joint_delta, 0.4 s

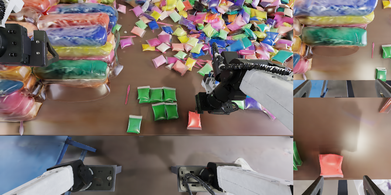R joints -2 84 53 -60 0 0, 228 -222 64, -2 1 -100, -3 -100 0, 59. L joints 13 77 99 -85 5 12, 273 264 309, 47 2 -88, 0 -100 -2, 94. Camera 53 -1 552, 43 0 -90, 0 -100 0

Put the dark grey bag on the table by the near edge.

R344676695490503177501
